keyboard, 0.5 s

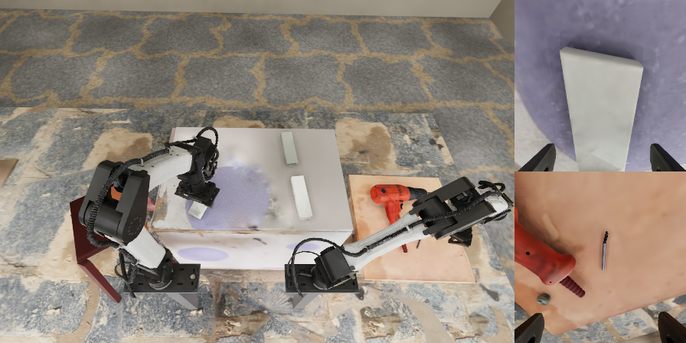R 628 904 347, -7 100 3, 85 8 -53, 93. L -172 820 418, -1 100 -2, 93 0 -36, 76. Camera 1007, 1 84 55, 100 -2 0

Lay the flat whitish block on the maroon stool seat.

L> d1 f5 w1 x1
